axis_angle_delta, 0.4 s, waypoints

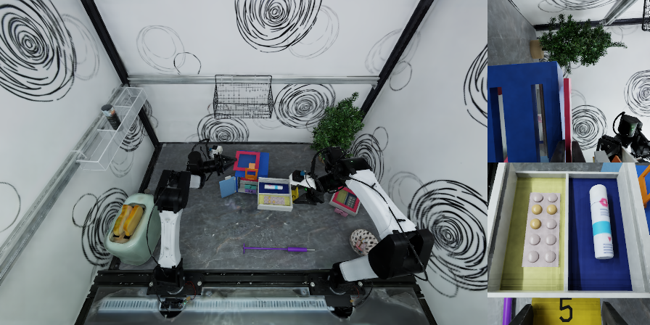R 261 -149 227, 5 68 -73, 100 -7 0, 56. L 499 95 148, 24 -97 2, -5 1 100, 4. Camera -126 52 888, 64 0 -77, 0 -100 1

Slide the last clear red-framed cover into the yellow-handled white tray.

right position: 0.0 0.0 0.0; rotation: 0.93 0.34 0.14 0.1; gripper: 4.1
left position: 0.1 1.6 0.0; rotation: 0.15 0.23 0.96 1.9; gripper: 1.7
